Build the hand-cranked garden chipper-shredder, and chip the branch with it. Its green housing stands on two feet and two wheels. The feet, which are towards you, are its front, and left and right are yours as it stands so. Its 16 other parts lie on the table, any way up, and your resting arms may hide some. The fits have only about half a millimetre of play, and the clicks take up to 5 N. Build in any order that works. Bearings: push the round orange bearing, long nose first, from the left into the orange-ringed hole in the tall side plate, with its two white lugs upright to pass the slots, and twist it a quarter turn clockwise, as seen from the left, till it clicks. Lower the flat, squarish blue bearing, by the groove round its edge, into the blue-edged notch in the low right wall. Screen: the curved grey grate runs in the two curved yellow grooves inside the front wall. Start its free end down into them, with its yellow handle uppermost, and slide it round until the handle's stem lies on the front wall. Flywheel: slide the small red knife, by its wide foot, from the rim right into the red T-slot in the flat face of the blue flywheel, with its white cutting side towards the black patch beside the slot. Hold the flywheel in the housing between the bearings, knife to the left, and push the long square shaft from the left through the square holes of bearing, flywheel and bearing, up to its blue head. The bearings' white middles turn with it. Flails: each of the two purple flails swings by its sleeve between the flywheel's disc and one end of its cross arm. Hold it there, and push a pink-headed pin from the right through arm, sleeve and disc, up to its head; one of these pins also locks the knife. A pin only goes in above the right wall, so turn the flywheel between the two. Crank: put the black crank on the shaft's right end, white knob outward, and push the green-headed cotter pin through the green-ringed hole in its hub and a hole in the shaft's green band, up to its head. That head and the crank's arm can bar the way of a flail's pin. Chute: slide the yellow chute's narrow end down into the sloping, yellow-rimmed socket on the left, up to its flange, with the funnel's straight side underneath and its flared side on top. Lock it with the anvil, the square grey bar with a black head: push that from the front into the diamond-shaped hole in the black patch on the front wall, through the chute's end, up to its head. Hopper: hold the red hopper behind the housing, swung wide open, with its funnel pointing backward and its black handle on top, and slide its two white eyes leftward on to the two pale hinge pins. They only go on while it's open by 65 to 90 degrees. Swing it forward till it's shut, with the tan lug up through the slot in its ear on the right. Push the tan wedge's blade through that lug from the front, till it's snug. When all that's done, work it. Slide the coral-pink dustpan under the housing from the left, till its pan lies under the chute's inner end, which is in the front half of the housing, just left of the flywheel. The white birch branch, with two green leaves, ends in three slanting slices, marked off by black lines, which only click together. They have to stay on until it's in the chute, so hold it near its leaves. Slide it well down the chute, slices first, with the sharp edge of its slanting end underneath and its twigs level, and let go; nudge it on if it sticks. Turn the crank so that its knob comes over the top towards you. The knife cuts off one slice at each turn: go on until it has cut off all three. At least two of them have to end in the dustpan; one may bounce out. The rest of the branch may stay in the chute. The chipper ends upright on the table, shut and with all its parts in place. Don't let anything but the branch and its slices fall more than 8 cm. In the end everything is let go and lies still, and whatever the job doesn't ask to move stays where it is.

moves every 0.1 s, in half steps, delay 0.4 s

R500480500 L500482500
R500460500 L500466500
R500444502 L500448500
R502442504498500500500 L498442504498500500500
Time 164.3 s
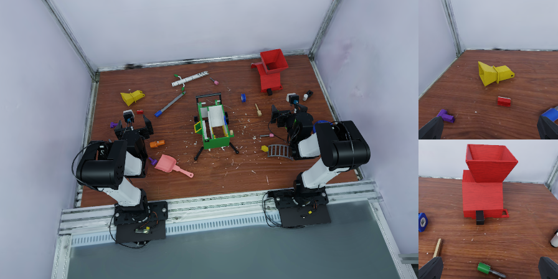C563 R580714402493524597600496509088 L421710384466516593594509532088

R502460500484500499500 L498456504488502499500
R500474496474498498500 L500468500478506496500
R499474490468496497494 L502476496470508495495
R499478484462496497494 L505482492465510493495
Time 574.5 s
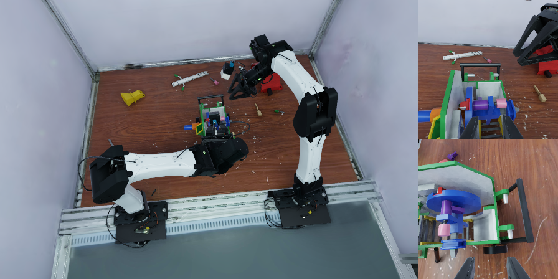C563 R520690396430571488494512599028 L506683361501530596600491501021

R457542526512494503500 L475492490487540493500
R464538523510496503500 L470500493487546493500
R472530518508498503500 L456506498485550493505
R481530512 L460494498487554487505
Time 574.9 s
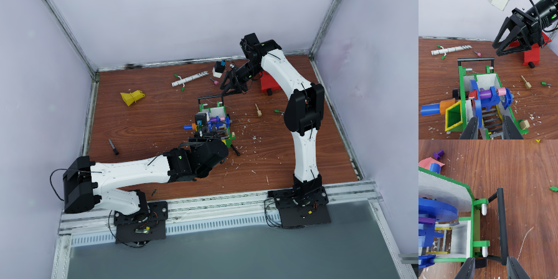C563 R512696402430571488489506599028 L500677356519534592597481486021

R489528511 L472504497487554491500
R495526512 L482522494486556495500
R483538509 L491532493486558497500
R471550507 L493532493486558495500
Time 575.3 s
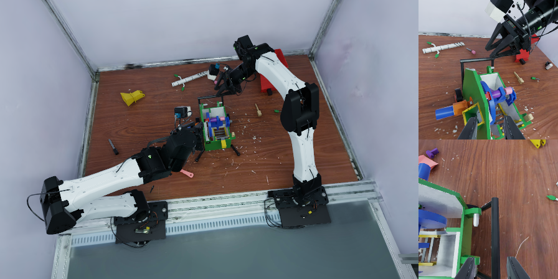C563 R508697404429570490487501599028 L490675357533536588593474476024

R463556505 L493530493489558493500
R460554502 L495528491489558489500
R471538505 L493532493489560487500
R483524509 L492536495489562485500
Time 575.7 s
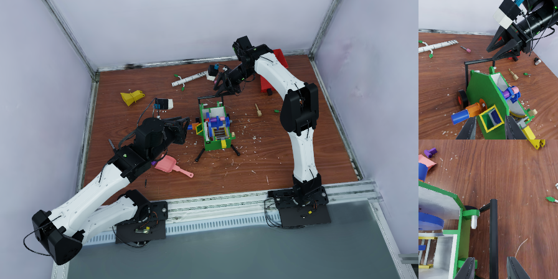C563 R507698404429570491487500599028 L480675361546538580588466465025

R493516511 L488544501490566481505
R495514510 L486546503490570477505
R497516506 L501522494498558480500
R500512504498502500472 L507510495504558476500
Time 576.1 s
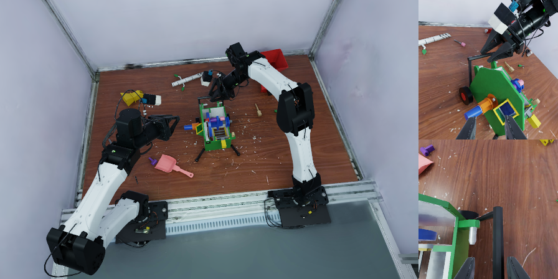C563 R502704403430570490486501599028 L470679365561540569579459454025

R500508500498500500472 L506502497510558475500
R500500500500500500489 L497516508505554472500
R500500500500500500491 L495532506499548472500
R500500500500500500491 L513528493499548472500
